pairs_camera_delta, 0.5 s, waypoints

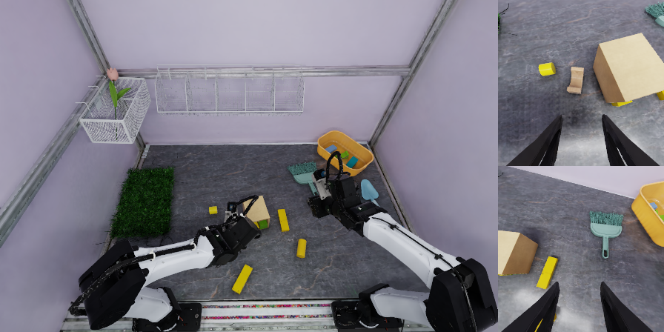R 235 119 865, -24 -4 97, 94 -27 22, 55. L -58 224 854, 0 -5 100, 100 4 0, 53. Camera 878, 0 -64 -77

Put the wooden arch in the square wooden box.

R: position x=+0 y=+0 z=+0 grip=+1 | L: position x=-26 y=-7 z=+15 rotation rx=+1.3 ry=+6.3 rz=+6.4 grip=+2
